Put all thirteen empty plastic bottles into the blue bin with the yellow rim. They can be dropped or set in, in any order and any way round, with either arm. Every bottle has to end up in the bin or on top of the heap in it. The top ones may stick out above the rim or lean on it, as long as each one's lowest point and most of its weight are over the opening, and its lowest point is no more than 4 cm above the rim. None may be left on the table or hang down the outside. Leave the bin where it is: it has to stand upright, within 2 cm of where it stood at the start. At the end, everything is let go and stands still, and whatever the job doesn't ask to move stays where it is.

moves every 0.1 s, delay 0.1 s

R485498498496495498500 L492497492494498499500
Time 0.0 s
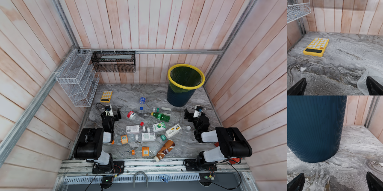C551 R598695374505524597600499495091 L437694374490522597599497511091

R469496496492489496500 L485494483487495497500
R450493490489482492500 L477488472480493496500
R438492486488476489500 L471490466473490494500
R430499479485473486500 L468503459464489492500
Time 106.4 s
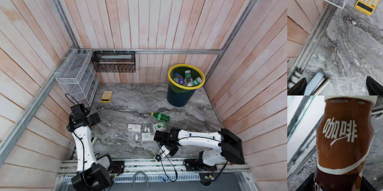C551 R539709303504600500431503573059 L409676339476585547588499547090

R511424522504515510490
R520428533505523512490
R521430539506526514490
R519430544508528517490
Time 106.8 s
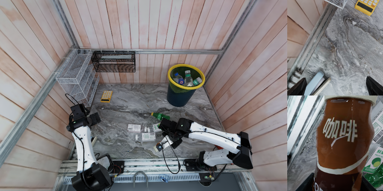C551 R540687312492600505444491582059 L409676339476585547588499547090

R516430548510528519490
R515430551512528520490
R514429552513528521490
R514428555514528522490
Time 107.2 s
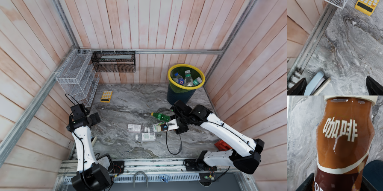C551 R546667330479596520474475593059 L409676339476585547588499547090

R513428557514528523490
R512430560514528523490
R511431562514528523490
R511431564515527524490
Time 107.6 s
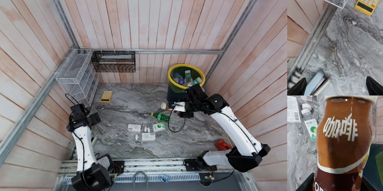C551 R552647348471587540509461591059 L409676339476585547588499547090

R511428567516527526490
R512428570518527527490
R513427572519527527490
R514432574519527528490
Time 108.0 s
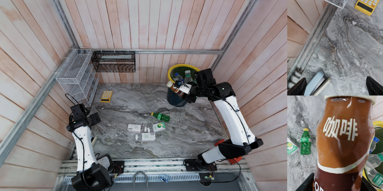C551 R559631369470576558542456579059 L409676339476585547588499547090

R516435575519527528490
R518449576519527529490
R519459576519527530490
R519477575519526531490
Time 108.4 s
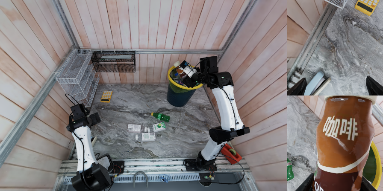C551 R565621392474563573570461559059 L409676339476585547588499547090

R520486577521526532490
R521499575522526533490
R521501575525526533490
R520498569527524531490
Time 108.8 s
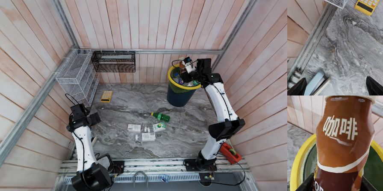C551 R572635414480555581592482534059 L409676339476585547588499547090

R519493563528522530490
R514481544526516522490
R510472528524511515490
R505460516522507510490
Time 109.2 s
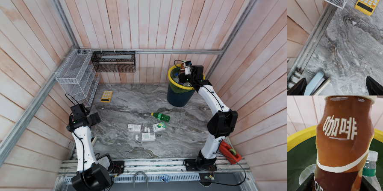C551 R576647426485546588598496518059 L409676339476585547588499547090

R505459510518505507490
R505460506515504505490
R505462505514504504490
R505463505514504504490
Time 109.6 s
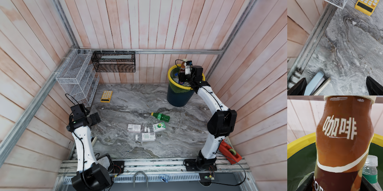C551 R576646428486540590599499516059 L409676339476585547588499547090

R505463504514504503490
R504465503513503503490
R503470502511502502490
R502475500508501502490
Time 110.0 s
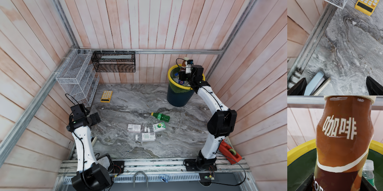C551 R577642430487535593599500513059 L409676339476585547588499547090

R502480498506500501490
R501485497504500500490
R500489498
R500496499
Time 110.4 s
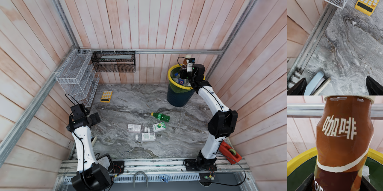C551 R577637430488529595599501512059 L409676339476585547588499547090

hold
R499504501
R499503501
R499503500
R499503500
R499503500
R499503500
R499503500
R499503500
R499503500
R496497513503499497490
R493491525507498495490
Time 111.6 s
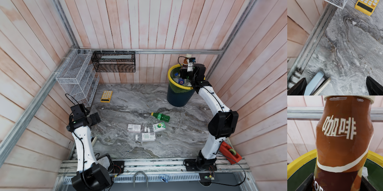C551 R577636430488528595599500513059 L409676339476585547588499547090

R491493535510497493490
R490503540510497492490
R491510531507498494490
R492508522506498496490
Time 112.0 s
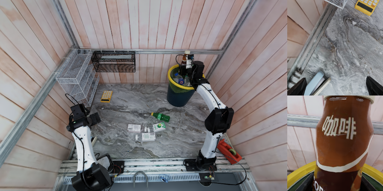C551 R576633438488521597599493514059 L409676339476585547588499547090

R494500511505498498532
R494492506506499499532
R496491499505499500528
R496491492504499500500
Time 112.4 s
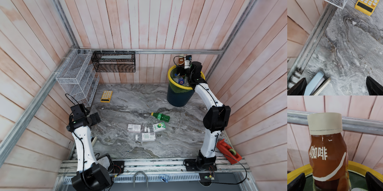C551 R576635441488520597598490514089 L409676339476585547588499547090

R499484473503499500500
R502474455
R491465439498496496500
R479463431493493492500
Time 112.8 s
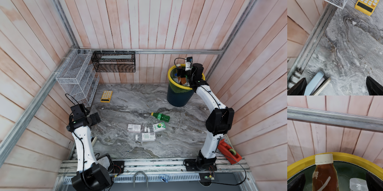C551 R577634433488521597598489515090 L409676339476585547588499547090

R463482426484489487500
R453508425475486482500
R450528427469484479500
R453537427467484476500
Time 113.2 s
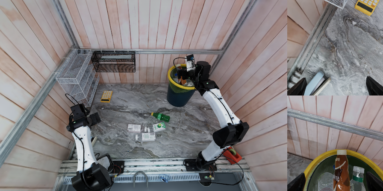C551 R562620408477533592593480530090 L409676339476585547588499547090

R457545425466484475500
R460549424466483473500
R467561431465483473500
R473573440464484473500
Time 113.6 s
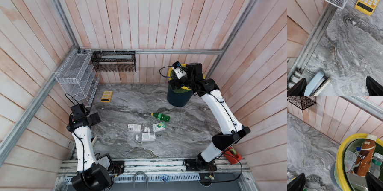C551 R548625389471557577581472551090 L409676339476585547588499547090

R481597455461485472500
R485611463460486471500
R490614469461486473500
R491614470461486475500
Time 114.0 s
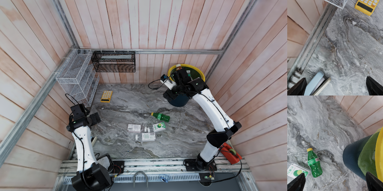C551 R540646377477583551566474571090 L409676339476585547588499547090

R493609473463486477500
R493604474464486479500
R496590475467487482500
R498578475469488484500
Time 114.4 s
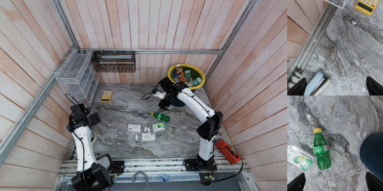C551 R537675373492597522552486584090 L409676339476585547588499547090

R501552476476492489500
R502529479483494493500
R502512481489496496500
R502506483491497497500
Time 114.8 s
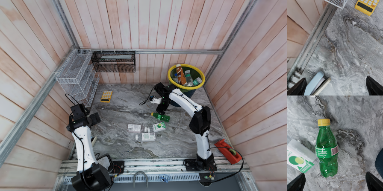C551 R536690371499600505546496589090 L409676339476585547588499547090

R503508483491498496500
R503509482491498496500
R502509485492499496500
R502509488494499497500
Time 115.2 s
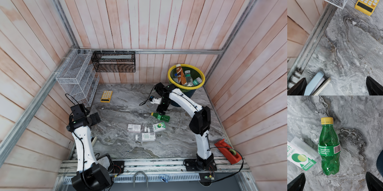C551 R536689369500600502544498590090 L409676339476585547588499547090

R502508493495500497500
R502505497497500498500
R502503499
hold
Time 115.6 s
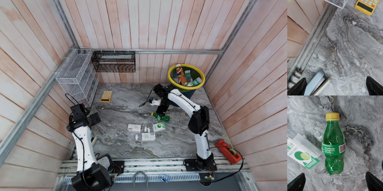C551 R537692367502600497544501590090 L409676339476585547588499547090

R500498501
R500498502
R500498502
R500498502
R500498501
hold
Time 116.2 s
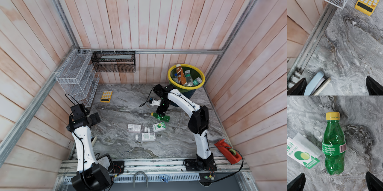C551 R537692367503600497544502590090 L409676339476585547588499547090

hold
R502516498504499508490
R504533495508498515490
R502543496508498514494
R492536510511499514500
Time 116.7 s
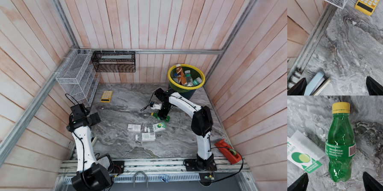C551 R540701361501600494542505591081 L409676339476585547588499547090

R482526524512500513500
R484525519509500509500
R489521513506500506500
R493522508503501504500
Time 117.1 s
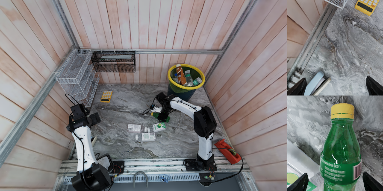C551 R537709364492600502541502591081 L409676339476585547588499547090

R496521504
R498519502
R500515501500501501460
R501512500500501501460
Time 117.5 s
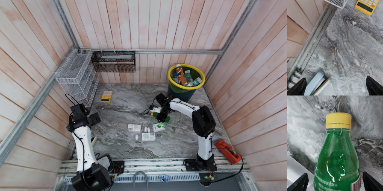C551 R535713366489599504541500591062 L409676339476585547588499547090

R501511499499501500460
R501510499499501500460
R502510499499501500460
R502509500499501500460
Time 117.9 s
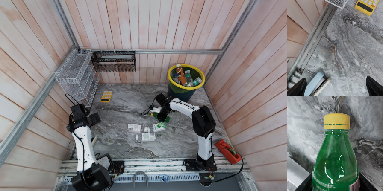C551 R535713366489599504541500591061 L409676339476585547588499547090

R502498499
R501487499
R501465499
R501444499
R505424502505504503490
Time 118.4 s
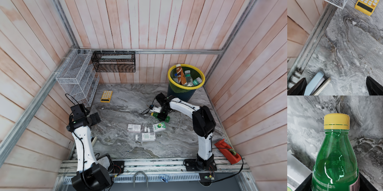C551 R535710366490599503541501591061 L409676339476585547588499547090

R513415500508508505490
R523410497512512507490
R528403501516516509490
R531401505519518511490
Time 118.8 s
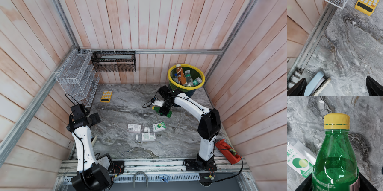C551 R537688368485598512546496589061 L409676339476585547588499547090

R532402507521519511490
R534405509521520512490
R535407510522520512490
R537408514522521512490
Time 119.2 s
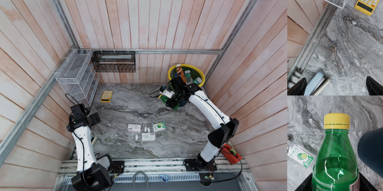C551 R545661371477591534560486578061 L409676339476585547588499547090

R539408517523521513490
R543410523524522513490
R546413526524523513490
R547419532524523514490
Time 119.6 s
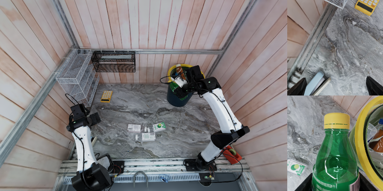C551 R557636379476579557576479561061 L409676339476585547588499547090

R546427539524522514490
R546447550523521514490
R545457560525521515490
R544466568530520516490
